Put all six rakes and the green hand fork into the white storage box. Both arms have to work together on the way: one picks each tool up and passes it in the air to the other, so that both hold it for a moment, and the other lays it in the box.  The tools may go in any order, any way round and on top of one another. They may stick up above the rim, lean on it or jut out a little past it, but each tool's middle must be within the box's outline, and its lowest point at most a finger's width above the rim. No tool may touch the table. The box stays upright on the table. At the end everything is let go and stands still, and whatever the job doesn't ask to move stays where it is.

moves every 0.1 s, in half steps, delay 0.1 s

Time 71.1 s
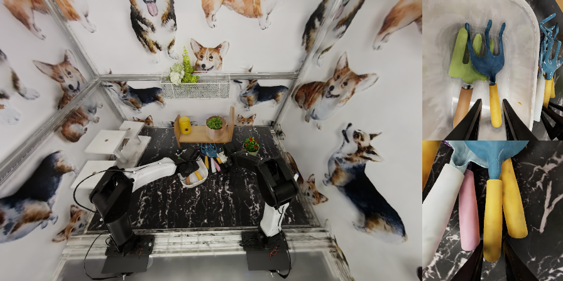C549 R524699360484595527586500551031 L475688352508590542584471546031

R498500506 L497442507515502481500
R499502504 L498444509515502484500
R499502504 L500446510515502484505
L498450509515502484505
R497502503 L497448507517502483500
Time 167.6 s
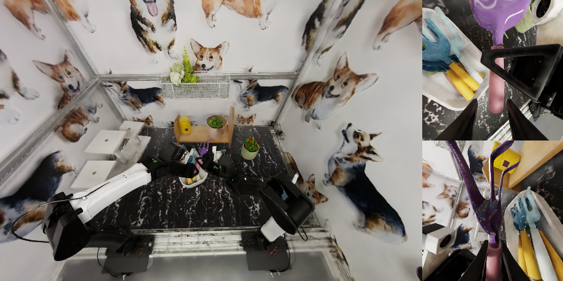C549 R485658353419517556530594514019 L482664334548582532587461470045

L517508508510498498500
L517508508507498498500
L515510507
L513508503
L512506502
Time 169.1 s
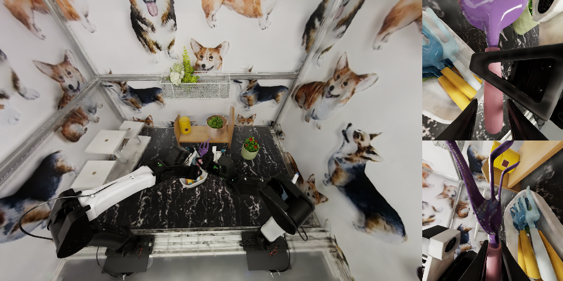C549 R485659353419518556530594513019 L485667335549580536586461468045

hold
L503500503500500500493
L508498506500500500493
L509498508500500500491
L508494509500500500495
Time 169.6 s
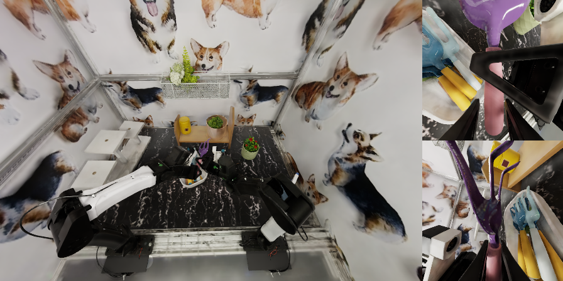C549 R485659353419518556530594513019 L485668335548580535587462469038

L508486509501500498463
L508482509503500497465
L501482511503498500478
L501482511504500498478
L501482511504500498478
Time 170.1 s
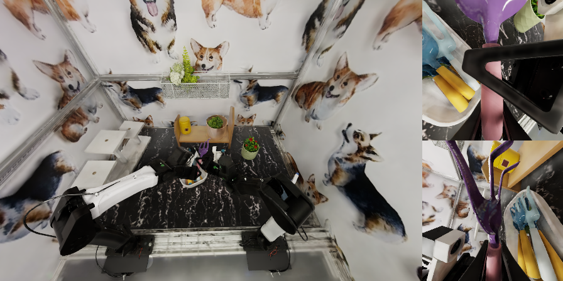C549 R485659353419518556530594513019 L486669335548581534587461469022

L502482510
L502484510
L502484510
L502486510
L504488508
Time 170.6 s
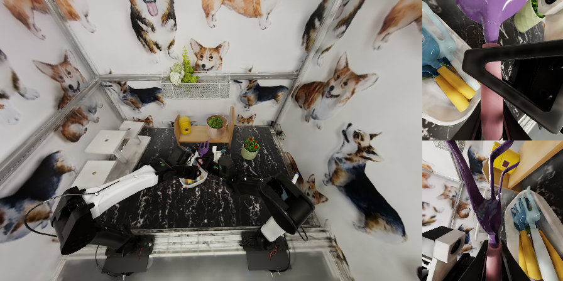C549 R485658353419517557529595513019 L486669335548581534587462468022

R500504500 L504488508
R500504500 L502490507
R500504500 L502490507
R500504500 L502490507
R500504500 L502490507
R501504498 L502490507
R500506497 L502490507
R500506497 L503492505
R500506497 L502492507
R501506498 L503492505
R501506498 L502492504
R500506497 L502492504
R500506497 L502494504
R500508497 L502494504
R501506498 L502494504
R501506498 L502494504
R500506497 L503494503
R500506497 L502494504
R500506497 L503494503
R501506498 L503494503
R501506498 L502494504
R501508498 L503494503
R500508497 L502494501
R500506497 L502496501
R500506497498500499526 L503494503
R501506498498500499526 L502496501
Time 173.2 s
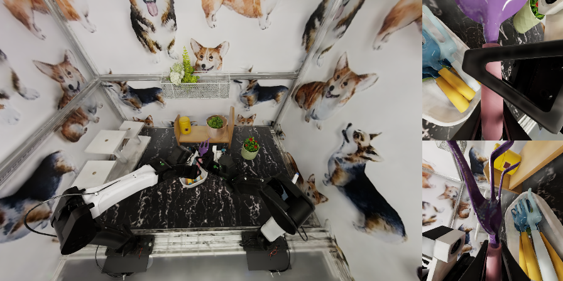C549 R485658353419517557530594514021 L486668336548581534587462468022

R501504498497500500522 L502496501
R499494502 L498506490
R499494502 L498508490
R497494500 L498508490
R497494500 L498508490
R497494500 L498508490
R499494502 L496508492
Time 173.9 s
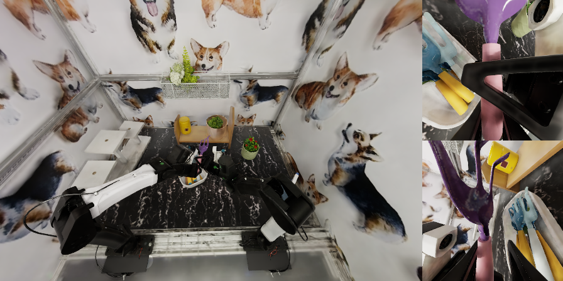C549 R485659353420519556532594513044 L487666337550579536586460469022

R499494502 L496508492
R499494502 L496508492
R499494502 L496508492
R499496502 L496510492
L496510492
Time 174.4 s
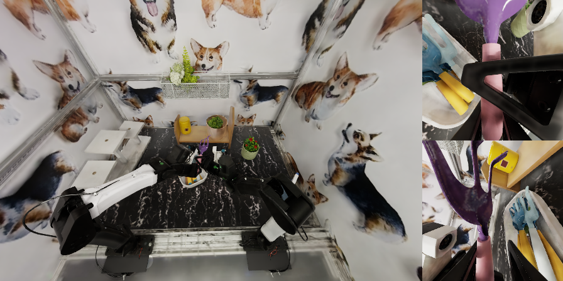C549 R485659353419518556530594513044 L487666337550579537586460468022

L495510493
L495510493
L495510493
L497510495
L497510495
L497510495
L497508495
R502496501 L498508496
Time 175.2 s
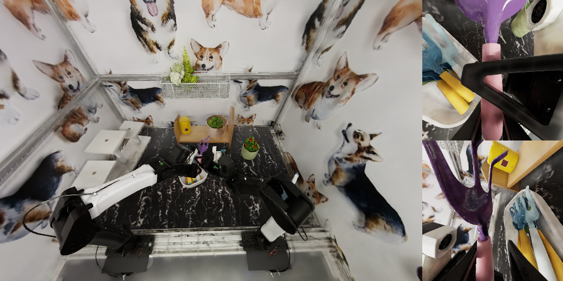C549 R485659353419518556530595513044 L486666337549579536586461468022

R510492498503500500510 L498508496
R518488494503500500510 L498508496
R534478489504500501505 L498508496
R548464485 L498506499
R567456480506500502500 L498504499
R576454479506500502500 L497504500
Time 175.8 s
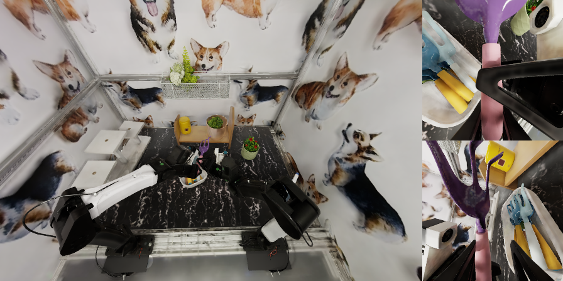C549 R489660350419520556531594511054 L487667336550579535586461467022

R583460477506498502500 L497504500
R582464474507496503500 L497504500
R563470476507494501500 L497504500
R562476478507492501500 L497504500
R566478476509490502500 L498504499
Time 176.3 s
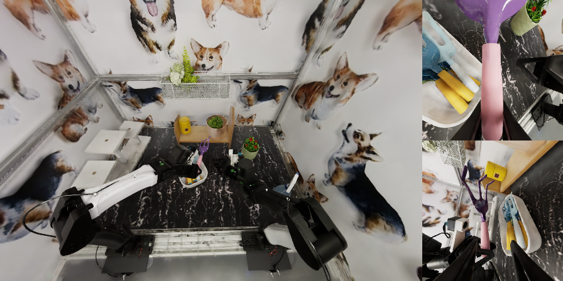C549 R506656347421520558531595509054 L487667336549579536586461467022

R559480478509492502500 L498504499
R557480477509492502500 L499510504492484507490
R553478476510490500500 L501514508487470513490
R554480477510490500500 L503518512482460516490
R552482480510492500500 L509520515481454518490
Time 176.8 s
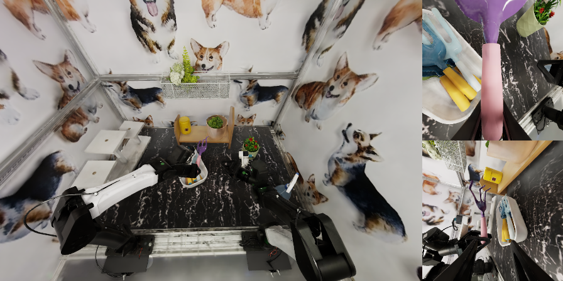C549 R519657344421520559530595508054 L486667337544582537590463475022

R539482480510490500500 L506524512479452519490
R532482479510490500500 L500528513478448521490
R527480483511490499500 L497528510478448521490
R521480483511490499500 L495530509478446524490
R513480487511492499500 L493530505478448524490
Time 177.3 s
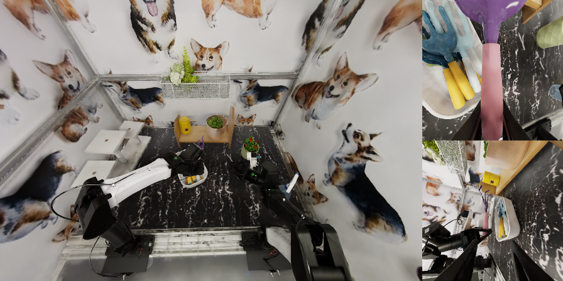C549 R528657343421519558529595508054 L488670340525589537596471505022

R506478489511492499500 L492532504477448525490
R502478491513494500500 L487534500477448525490
R501478493513496500500 L484536497476446527490
R501476496513498500500 L483536492475446528490
R501472498513498500500 L483536489475448528490
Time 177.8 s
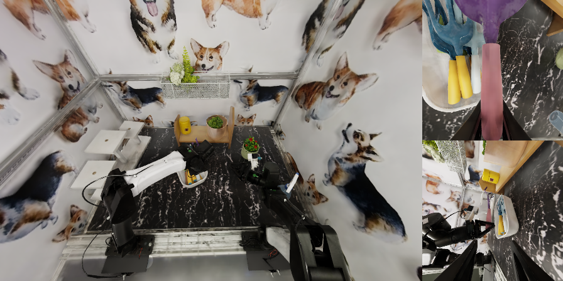C549 R529658341419519556528596508054 L490673343506595531592482536022

R502474501513498500500 L480530484480462525490
R502480501508498499500 L475530480480464528490
R500488503506498499500 L475530480480462528490
R500490503 L483526483483468525490
R501492506 L479532481479464527490
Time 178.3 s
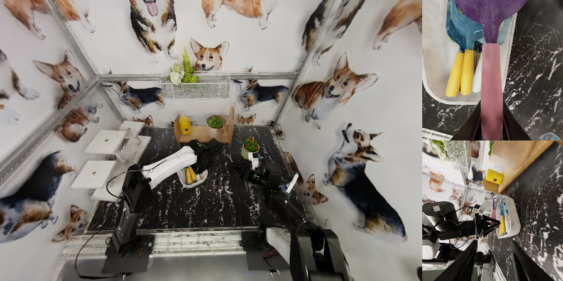C549 R529656340419517556528595512054 L491676345493597522581493558022

R501492506 L474530474476460530490
R502494504 L478524477479468527490
L474524472483480525490
L468520467485490522490
L474514472488494518490
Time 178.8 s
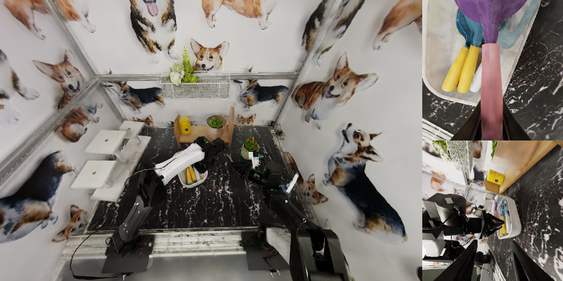C549 R529654341419516556528595514054 L491678345484598514570502571022

L480514477490496515490
L482514478490498515490
L485514480492500514490
L490512487494500511490
L492506494497500507490
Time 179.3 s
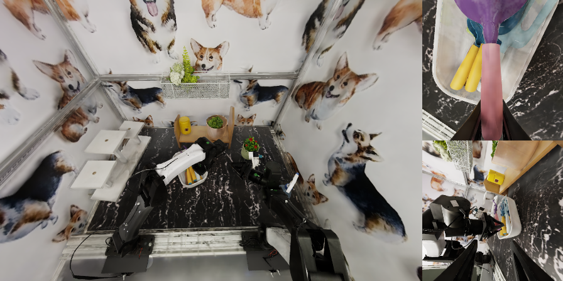C549 R529654341419516556528595514054 L489679342479597509568508573022

L496500499
L497496503
hold
hold
hold
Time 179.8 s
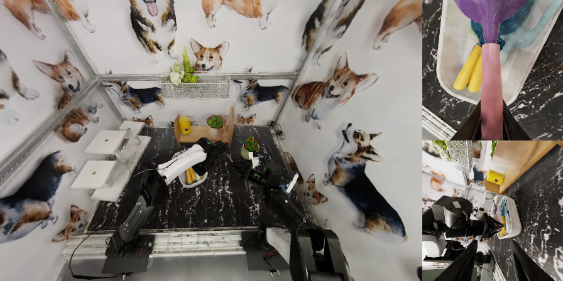C549 R529655341419516556528595513054 L488680342476597508568511573022

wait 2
L499510504502502494490
L499518507505502491490
L501528508507502485490
L507518513512504479490
L513498518514502476490
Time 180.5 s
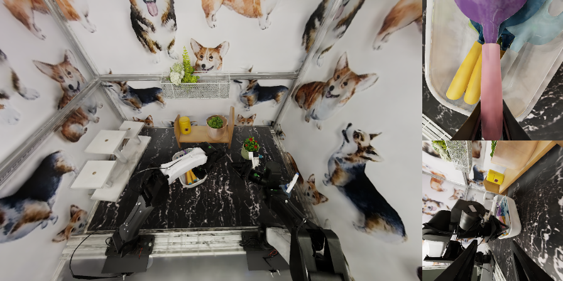C549 R529655341419516556528595513054 L487688340474596506568514572022

L518490519514502476490
L518494519511502480490
L517496517508502483490
L516496515507502485490
L514496514506502487490
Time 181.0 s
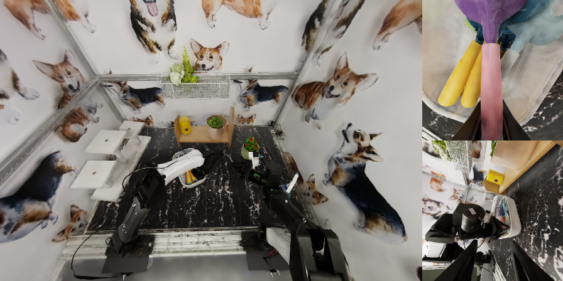C549 R529655341419516556528595513054 L486689341477597510568509572022

L513496513506502487515
L513496513506502487515
L513496513506502487513
L508492506502502488500
L505492507502502491500
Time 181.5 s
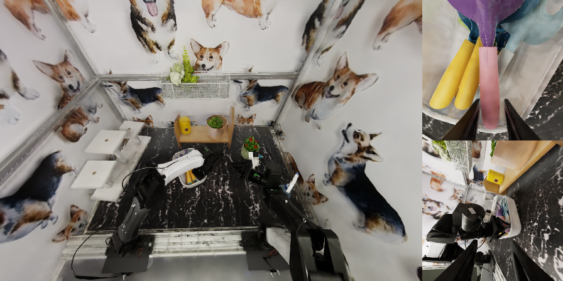C549 R529655341419516556528595513054 L488689342480597512569505572036

L506492505502500491500
L505478504
L503466500
L500440497
L500416497
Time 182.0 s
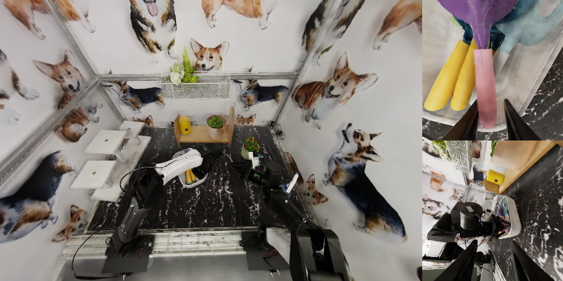C549 R529655341419516556528595513054 L489688343484598513569502572036

L497420495
L489438488496500505500
L484458482492500509500
L484464482491500508500
L487468484494500508500
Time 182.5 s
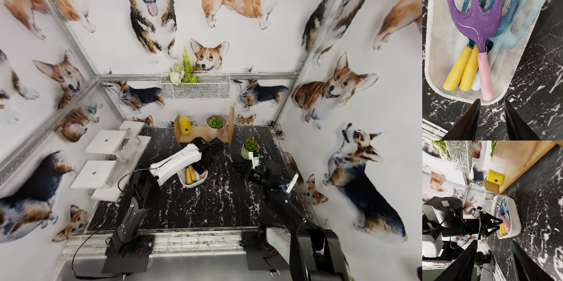C549 R529655341419516556528595513054 L490676345487598516569497572036

L487480484491500508500
L487494484492500509500
L490502487492500509500
L489510488492500509500
L490510490492500509500
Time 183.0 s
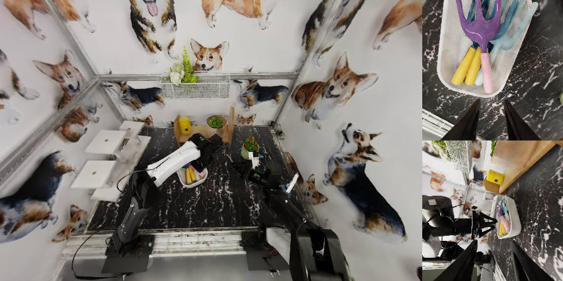C549 R529655341419516556528595513054 L490671344487598516569497572036

L492510491494500508500
L493510492494500508500
L495512493495500506500
L498510496496500505500
L498510496
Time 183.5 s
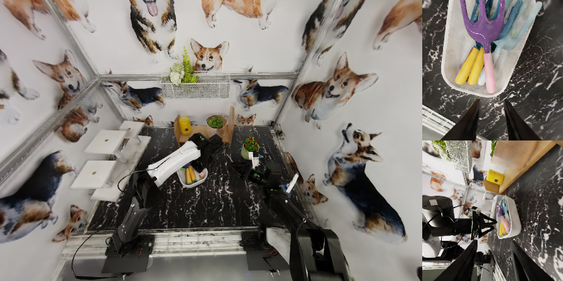C549 R529655341419516556528595513054 L489671344485598514569500572036

L500506497
hold
hold
hold
hold
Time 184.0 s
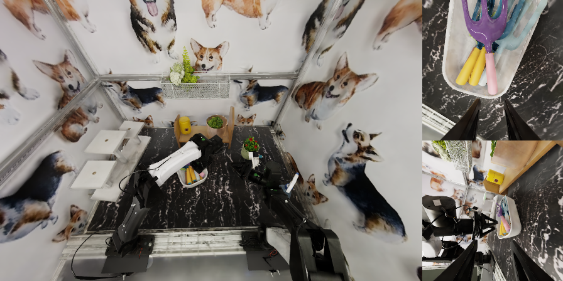C549 R529655341419516556528595513054 L489672343484598513569502572036

hold
hold
hold
hold
hold
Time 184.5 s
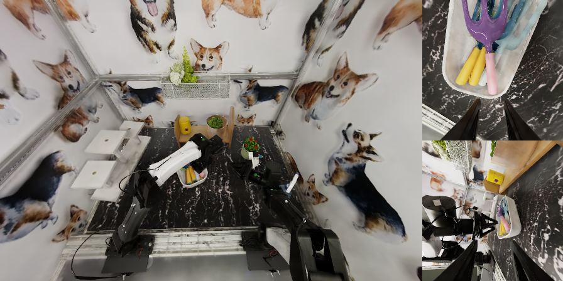C549 R529655341419516556528595513054 L489672343484598513569502572036

hold
hold
hold
hold
hold
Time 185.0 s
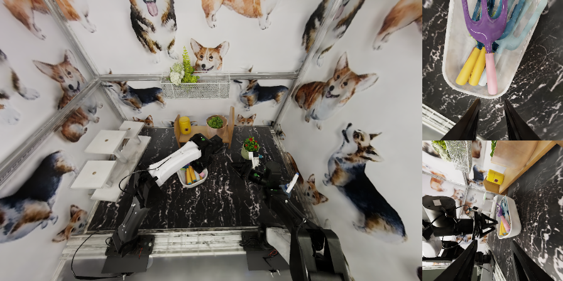C549 R529655341419516556528595513054 L489672343484598513569502572036

done
